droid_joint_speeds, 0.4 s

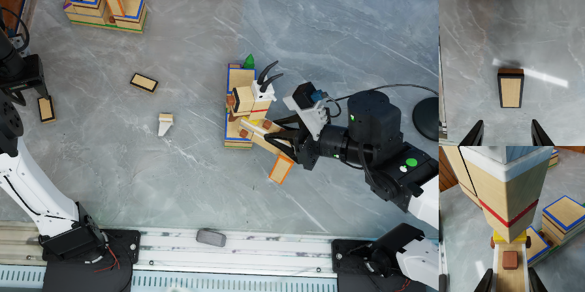R joints 34 59 32 -6 -29 -3, 216 -60 168, 34 81 -48, 85 -48 -22, 32. L joints 25 119 96 -78 -3 7, 313 466 69, -19 -4 -98, 31 -95 -2, 48. Camera -30 42 792, 32 0 -95, 4 -100 1

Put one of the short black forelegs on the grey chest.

[0.00, 0.00, -0.01, 0.01, 0.00, 0.00, 1.00, 0.00, 0.01, 0.01, -0.01, -0.01, -0.01, 0.49]
